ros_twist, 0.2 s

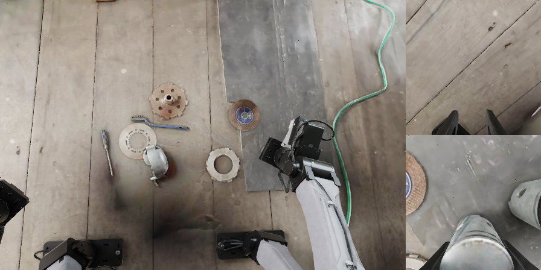R 262 -306 49, 29 -16 -95, -45 -90 1, 59. L 151 356 134, 19 21 -96, 73 -68 0, 34. Camera 175 9 768, 19 -13 -97, -2 -99 13

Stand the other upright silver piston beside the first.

right_twist: {linear: {x: 0.000, y: 0.000, z: 0.000}, angular: {x: 0.00, y: 0.00, z: 0.00}}
right_gripper: {position: 0.049}
left_twist: {linear: {x: 0.000, y: 0.000, z: 0.000}, angular: {x: 0.00, y: 0.00, z: 0.00}}
left_gripper: {position: 0.035}
